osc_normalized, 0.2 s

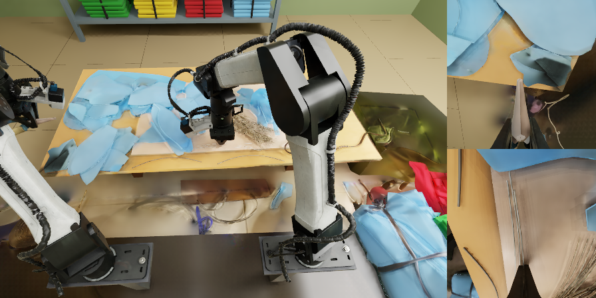R 327 -50 27, -1 -1 -100, 100 2 -1, 1. L 347 460 115, -1 -1 -100, -98 -19 1, 19. Camera -108 -19 586, 59 -5 -81, -6 -100 2

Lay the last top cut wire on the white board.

[0.000, 0.000, 0.000, 0.000, 0.000, 0.000, 1.00, 0.000, 0.000, 0.000, 0.000, 0.000, 0.000, 1.00]
